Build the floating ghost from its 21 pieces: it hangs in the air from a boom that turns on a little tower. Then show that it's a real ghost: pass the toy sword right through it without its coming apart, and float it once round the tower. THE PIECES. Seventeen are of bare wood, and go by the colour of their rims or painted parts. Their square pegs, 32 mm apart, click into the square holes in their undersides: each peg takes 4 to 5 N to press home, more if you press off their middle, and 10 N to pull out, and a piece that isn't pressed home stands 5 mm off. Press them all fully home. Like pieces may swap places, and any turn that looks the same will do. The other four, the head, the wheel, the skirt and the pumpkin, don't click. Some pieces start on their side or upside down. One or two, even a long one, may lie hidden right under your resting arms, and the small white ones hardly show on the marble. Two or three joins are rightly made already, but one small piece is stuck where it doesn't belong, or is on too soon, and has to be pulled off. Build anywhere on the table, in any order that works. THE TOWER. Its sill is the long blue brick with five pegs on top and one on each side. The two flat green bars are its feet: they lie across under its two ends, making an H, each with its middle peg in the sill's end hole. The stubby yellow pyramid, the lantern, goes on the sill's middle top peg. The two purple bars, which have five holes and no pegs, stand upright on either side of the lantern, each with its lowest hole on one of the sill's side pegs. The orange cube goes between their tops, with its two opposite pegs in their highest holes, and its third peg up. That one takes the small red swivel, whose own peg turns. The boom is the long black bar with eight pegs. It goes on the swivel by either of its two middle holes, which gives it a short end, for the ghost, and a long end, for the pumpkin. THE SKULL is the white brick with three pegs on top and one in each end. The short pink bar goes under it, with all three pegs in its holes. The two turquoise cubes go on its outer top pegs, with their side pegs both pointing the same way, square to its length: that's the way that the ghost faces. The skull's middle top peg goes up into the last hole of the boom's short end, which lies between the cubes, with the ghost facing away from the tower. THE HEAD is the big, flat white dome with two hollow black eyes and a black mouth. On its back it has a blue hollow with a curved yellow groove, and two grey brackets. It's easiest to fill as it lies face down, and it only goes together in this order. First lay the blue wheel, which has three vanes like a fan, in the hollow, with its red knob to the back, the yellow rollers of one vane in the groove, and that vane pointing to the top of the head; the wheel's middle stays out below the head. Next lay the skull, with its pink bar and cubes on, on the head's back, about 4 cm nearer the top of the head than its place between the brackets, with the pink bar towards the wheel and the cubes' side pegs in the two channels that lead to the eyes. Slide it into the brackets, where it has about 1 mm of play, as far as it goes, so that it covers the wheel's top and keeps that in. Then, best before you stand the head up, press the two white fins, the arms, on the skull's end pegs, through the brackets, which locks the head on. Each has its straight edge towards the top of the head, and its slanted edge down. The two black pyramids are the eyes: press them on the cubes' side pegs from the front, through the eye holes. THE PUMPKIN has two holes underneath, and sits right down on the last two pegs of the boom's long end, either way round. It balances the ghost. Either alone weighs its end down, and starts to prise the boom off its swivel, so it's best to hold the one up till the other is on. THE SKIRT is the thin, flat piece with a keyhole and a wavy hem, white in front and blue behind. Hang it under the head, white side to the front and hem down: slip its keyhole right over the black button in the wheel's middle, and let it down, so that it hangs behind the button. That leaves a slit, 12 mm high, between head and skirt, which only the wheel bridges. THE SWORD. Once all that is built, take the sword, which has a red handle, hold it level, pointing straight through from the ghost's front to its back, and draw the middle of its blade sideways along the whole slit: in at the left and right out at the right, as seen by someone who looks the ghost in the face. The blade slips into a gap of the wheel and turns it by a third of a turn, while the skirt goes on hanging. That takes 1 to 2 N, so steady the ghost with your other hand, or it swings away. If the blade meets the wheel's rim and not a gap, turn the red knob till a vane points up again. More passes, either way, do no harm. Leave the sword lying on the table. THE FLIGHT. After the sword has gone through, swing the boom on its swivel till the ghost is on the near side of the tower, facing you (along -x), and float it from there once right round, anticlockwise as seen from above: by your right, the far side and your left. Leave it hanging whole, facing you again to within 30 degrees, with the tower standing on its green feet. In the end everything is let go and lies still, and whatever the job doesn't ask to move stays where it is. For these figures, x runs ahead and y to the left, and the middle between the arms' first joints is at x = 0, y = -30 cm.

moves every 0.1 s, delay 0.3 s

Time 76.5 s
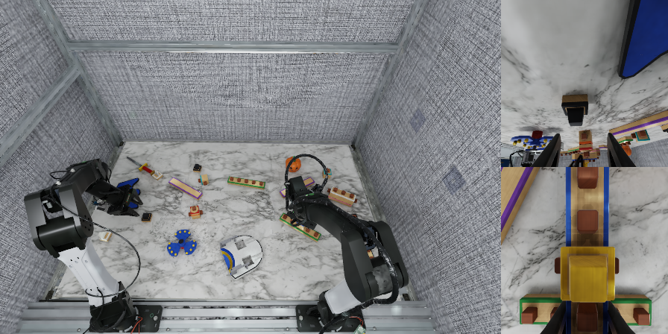C550 R551708361523591536584500446031 L397707366545589506500493600044

R500502502499500500490
R500503502
R500502502
R499502502
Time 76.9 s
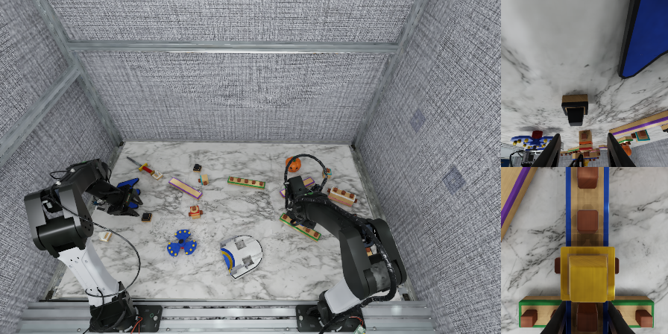C550 R551709361523591535584500445031 L397707366545589506500493600044

R499501502
R499501502
R500501502
R500501502
R500501502
R500501502
R500501502
R499500502
R499500502
R499500502
R499500502
R499500502
R499500502
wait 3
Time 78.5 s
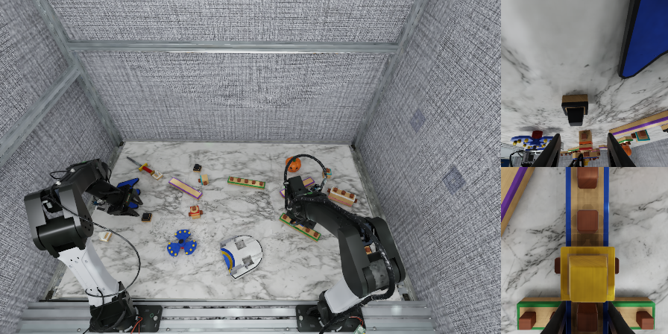C550 R551710361523591534584499445031 L397707366545589506500493600044

hold
R500504500
R500507500502500500490
R500512495499500499490
R501516488496500499490
R504520482493500499490
R504520478492499499490
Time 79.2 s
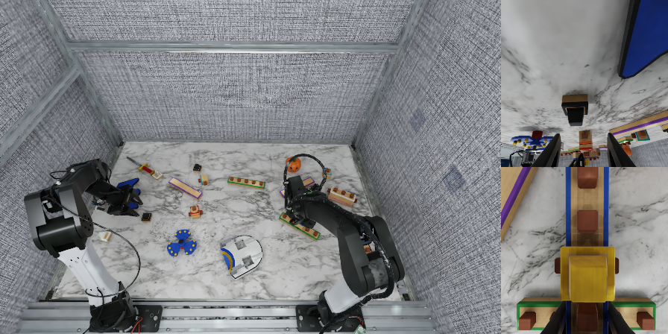C550 R551710362523591535584500445031 L397707366545589506500493600044

R504522476490499499490
R504522475490499498490
R504523473488499498490
R505524471487499498490
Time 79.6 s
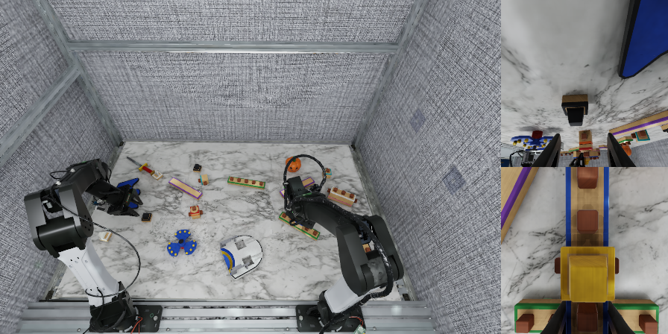C550 R551711363523591536584500445031 L397707366545589506500493600044

R505526469486499498490
R505526467485499498490
R505527466485499499490
R505527466485499499490
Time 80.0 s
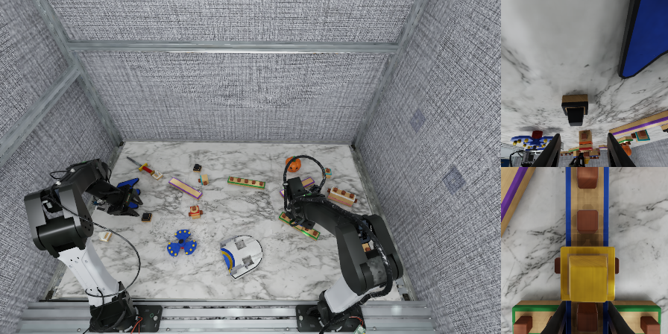C550 R551712362523591535584500445031 L397707366545589506500493600044

R505527466485499498490
R505527466485499498490
R505527466485499499490
R505527466485499498490
R505527466485499498490
R505527466485499498490
R505527466485499498490
R505523471487499499490
R504520475489499499490
R503511484493500499490
R501502494497500500490
R500492497498500500490
R499481500500500500490
R488472504500498500490
R479468505500496500490
R468473505500493499490
R464482504499493499490
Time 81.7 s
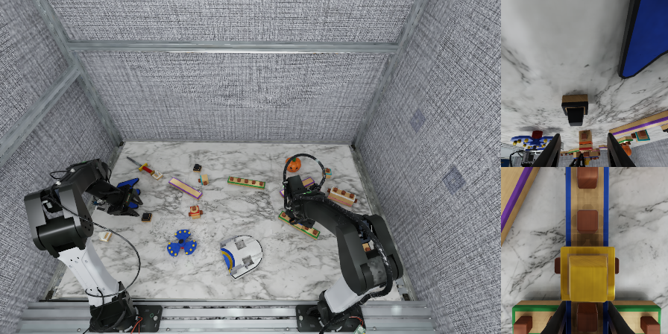C550 R550709363523591535584500446031 L397707366545589506500493600044

R464491502497493498490
R478498499496496497490
R478497501497497497490
R475496504498496497490
